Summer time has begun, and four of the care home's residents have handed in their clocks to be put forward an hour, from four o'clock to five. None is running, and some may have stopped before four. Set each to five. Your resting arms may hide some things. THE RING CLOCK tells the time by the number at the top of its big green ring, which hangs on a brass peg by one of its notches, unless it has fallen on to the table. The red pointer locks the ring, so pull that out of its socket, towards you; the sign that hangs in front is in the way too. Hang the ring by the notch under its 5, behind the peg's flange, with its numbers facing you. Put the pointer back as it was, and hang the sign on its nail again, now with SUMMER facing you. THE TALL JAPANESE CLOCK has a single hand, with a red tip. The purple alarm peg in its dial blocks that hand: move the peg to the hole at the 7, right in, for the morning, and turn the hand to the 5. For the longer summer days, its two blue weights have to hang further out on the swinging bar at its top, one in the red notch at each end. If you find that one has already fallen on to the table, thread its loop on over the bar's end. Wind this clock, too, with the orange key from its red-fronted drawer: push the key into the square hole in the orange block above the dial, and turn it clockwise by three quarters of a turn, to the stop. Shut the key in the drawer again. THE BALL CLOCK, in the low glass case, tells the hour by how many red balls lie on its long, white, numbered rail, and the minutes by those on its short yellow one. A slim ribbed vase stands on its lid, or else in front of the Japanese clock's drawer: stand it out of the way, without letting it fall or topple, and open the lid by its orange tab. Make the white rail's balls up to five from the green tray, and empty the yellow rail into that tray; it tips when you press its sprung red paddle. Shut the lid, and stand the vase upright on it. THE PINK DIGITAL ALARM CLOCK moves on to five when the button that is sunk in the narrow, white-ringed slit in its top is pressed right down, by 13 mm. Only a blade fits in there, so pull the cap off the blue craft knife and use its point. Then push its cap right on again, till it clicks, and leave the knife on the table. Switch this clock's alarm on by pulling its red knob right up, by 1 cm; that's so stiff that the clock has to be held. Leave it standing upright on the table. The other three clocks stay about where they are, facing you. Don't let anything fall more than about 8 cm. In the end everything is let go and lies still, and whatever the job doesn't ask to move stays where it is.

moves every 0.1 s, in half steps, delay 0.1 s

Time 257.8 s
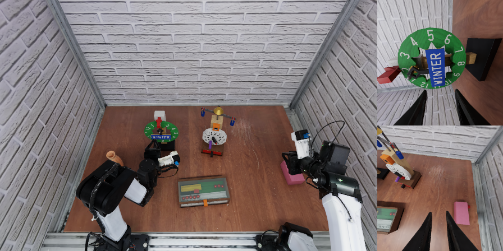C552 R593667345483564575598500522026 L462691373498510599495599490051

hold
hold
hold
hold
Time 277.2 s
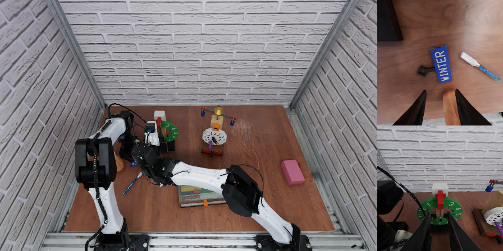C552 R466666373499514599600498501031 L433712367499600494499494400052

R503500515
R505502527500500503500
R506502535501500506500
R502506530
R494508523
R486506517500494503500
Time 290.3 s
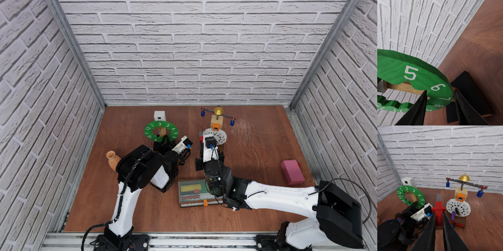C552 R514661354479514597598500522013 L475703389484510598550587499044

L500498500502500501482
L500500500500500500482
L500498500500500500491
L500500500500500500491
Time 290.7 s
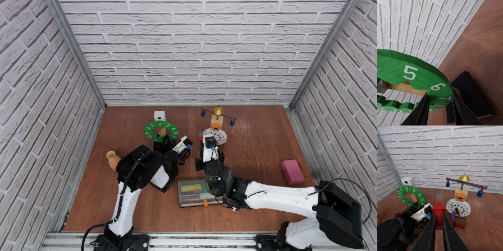C552 R514661354479514597598500522013 L475703389484510598550587500038

L501492498500500500491
L500484497
L500476497
L500470497
L505464497501500488490
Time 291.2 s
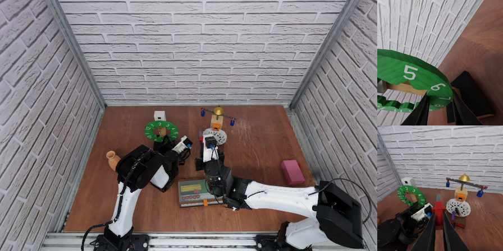C552 R514661354479514597598500522013 L475703389483511598549587499038

L511460496503500477490
L515456494504500465490
L517454495507498455490
L518454496508498451490
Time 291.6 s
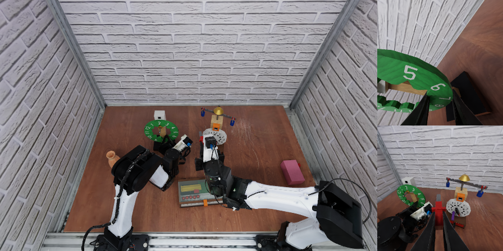C552 R514661354479514597598500522013 L476701388484514598556583497038

L517456498508498448490
L516456500508496445490
L512454501506494444490
L509452502507494442490
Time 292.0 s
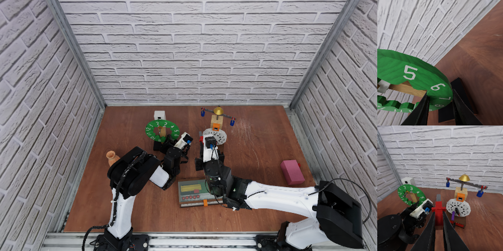C552 R514661354479514597598500522013 L481699388490517598571570495038

L504454501506492444490
L503456500506492444490
L507456501506494447490
L510452500506496447490
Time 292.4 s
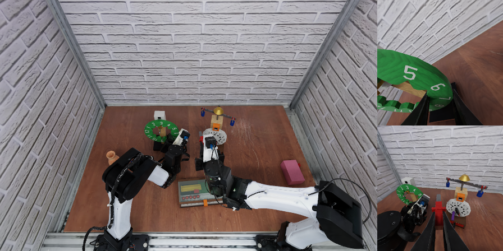C552 R514661354479514597598500522013 L481697388491520598585552498038

L512446501508498445490
L510442503509498443490
L506442502509496443490
L503446502508494445490
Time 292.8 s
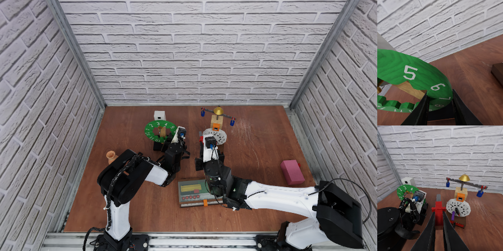C552 R514661354479514597598500522013 L483693388497521598595532496038

L499448502506494447490
L494450501506492447490
L494452501505494448490
L492452501504494447490
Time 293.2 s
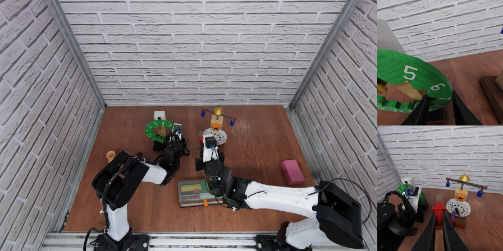C552 R514661354479514597598500522013 L485689388501520598599511497038

L489452501504494447490
L487452500504494447490
L492448501506496447490
L494446498508498448490
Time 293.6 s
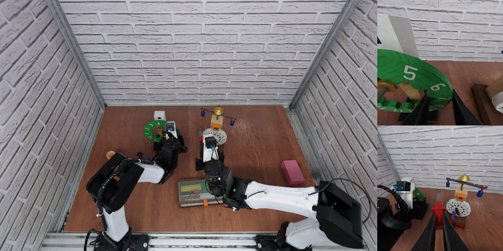C552 R514661354479514597598500522013 L484687388503521598599488499038

L490446500508496448490
L486450499505496448490
L481452498504494450490
L484458498504498452490
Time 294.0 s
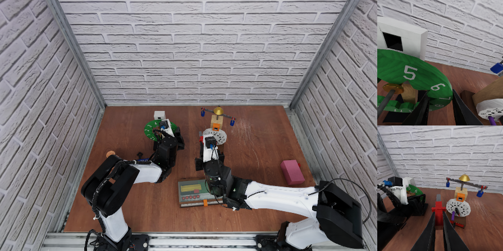C552 R514661354479514597598500522013 L482683389506519598594466501038

L488462499506498454490
L492468497504500465490
L497470495506500477490
L494470495507498485490
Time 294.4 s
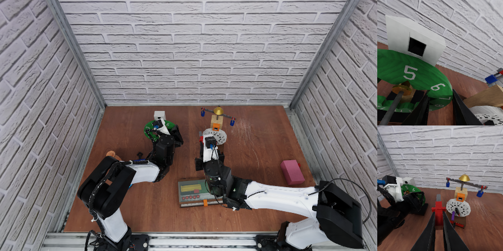C552 R514661354479514597598500522013 L482681389509519598588452501038

L491472495506498489490
L491472495506498492490
L491472495506498492490
L492474497507498495490
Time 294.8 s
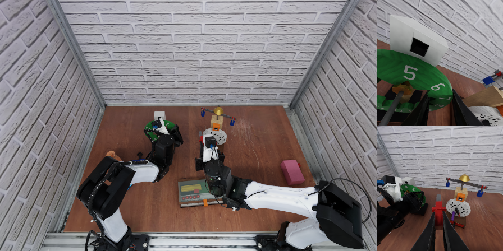C552 R514661354479514597598500522013 L481680389509518598586449501038

L497482498505498497490
L498492499
L500496500
L500496500
